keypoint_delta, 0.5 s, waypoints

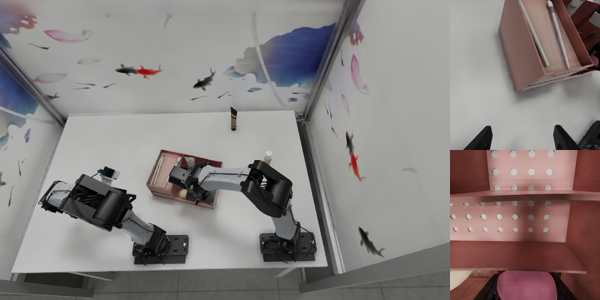R -103 951 360, -1 99 14, 97 4 -23, 50. L -372 876 346, 60 64 47, 79 -38 -49, 60. Camera 990, -2 85 52, 100 2 0

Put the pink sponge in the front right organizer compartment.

R499501500488498504509500499 L500500500500500500500500500
